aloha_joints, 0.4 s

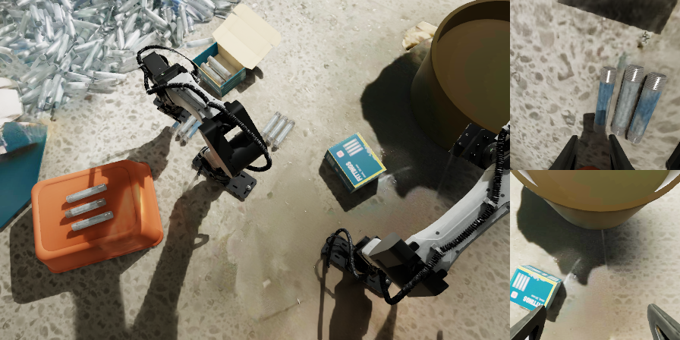R joints -13 77 99 -83 -6 -12, 279 -277 309, 50 -2 -87, 0 -100 2, 94. L joints 75 64 40 -51 -2 69, 49 439 76, 3 27 -96, 11 -96 -26, 30. Camera -217 -36 983, 27 19 -95, 58 -82 0
[1.309, 1.110, 0.705, -0.898, -0.038, 1.208, 0.32, -0.234, 1.342, 1.727, -1.445, -0.102, -0.213, 1.00]

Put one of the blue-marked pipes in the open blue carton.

[1.326, 1.269, 0.716, -0.860, -0.040, 1.323, 0.32, -0.234, 1.342, 1.727, -1.445, -0.102, -0.213, 1.00]
